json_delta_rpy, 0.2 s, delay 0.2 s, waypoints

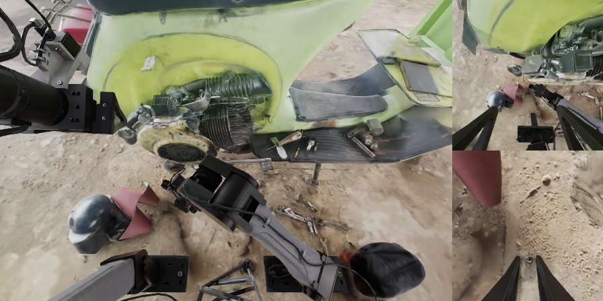R 249 195 14, 20 46 -86, 91 -42 -2, 27. L 272 256 505, 48 1 -88, 0 -100 -1, 92. Camera 61 7 747, 51 -1 -86, 0 -100 1

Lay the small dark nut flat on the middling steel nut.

{"right": {"position": {"x": 3.2, "y": 1.0, "z": 1.1}, "rotation": {"roll": 0.5, "pitch": -0.8, "yaw": 0.0}}, "left": {"position": {"x": -0.1, "y": -0.1, "z": 0.0}}}
